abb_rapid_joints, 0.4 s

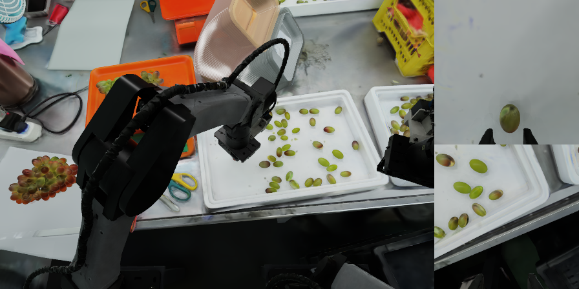R joints -36 78 58 -62 -3 -15, 207 -352 191, 15 -5 -99, -35 -94 -1, 34. L joints -41 131 90 -51 0 7, 313 -57 44, -1 1 -100, -74 -67 0, 25. Camera 50 -29 654, 43 3 -90, -1 -100 -4
T_ROB_R: MoveAbsJ [-35.9,77.5,58.0,-61.8,-2.7,-15.3], vmax, fine, tool0;
T_ROB_R: g_MoveTo 34.4;
T_ROB_L: MoveAbsJ [-40.5,130.5,90.0,-50.6,-0.2,7.1], vmax, fine, tool0;
T_ROB_L: g_MoveTo 24.7;

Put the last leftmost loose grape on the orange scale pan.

T_ROB_L: MoveAbsJ [-40.5,132.0,89.0,-47.8,0.0,7.2], vmax, fine, tool0;
T_ROB_L: g_MoveTo 25.2;
